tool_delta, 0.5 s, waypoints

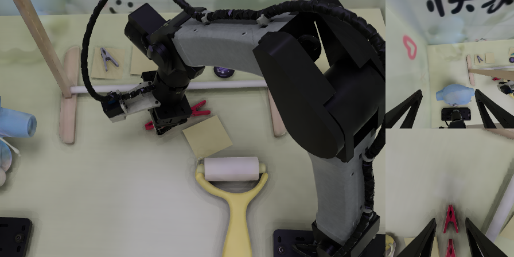R -79 674 339, -30 95 -10, -35 -1 94, 53. L -420 381 394, 2 87 49, 100 1 -5, 93. Camera 703, -1 90 43, 100 1 0

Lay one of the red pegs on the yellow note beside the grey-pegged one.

R495499512502499501499 L500500500
